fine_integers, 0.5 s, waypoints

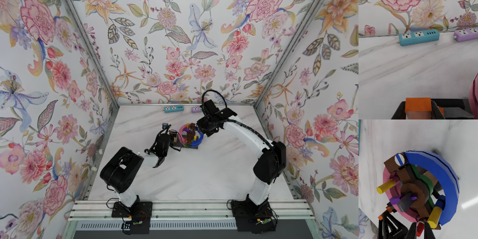R 370 -61 187, 34 27 -90, -71 -55 -43, 8. L 408 137 109, 94 -10 -33, -10 -99 0, 24. Camera -128 70 892, 63 -1 -77, -1 -100 0
37015,-6052,18711,-24465,11987,-2712,774,40755,13728,10854,25136,-1310,17788,2353

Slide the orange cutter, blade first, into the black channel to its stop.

36926,-6050,18680,-24434,11935,-2761,844,40841,13061,10828,25167,-1445,17593,0
